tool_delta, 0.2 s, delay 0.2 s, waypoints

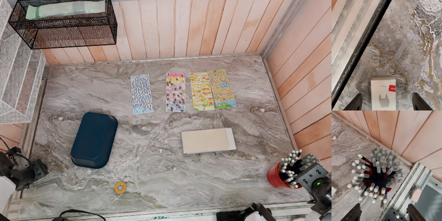R 416 605 73, 43 84 33, 61 0 -79, 58. L -522 839 137, -18 93 31, 83 -3 56, 62. Camera 861, -1 90 44, 100 1 0

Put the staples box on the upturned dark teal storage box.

R459604509462504555501 L486494513503495499460
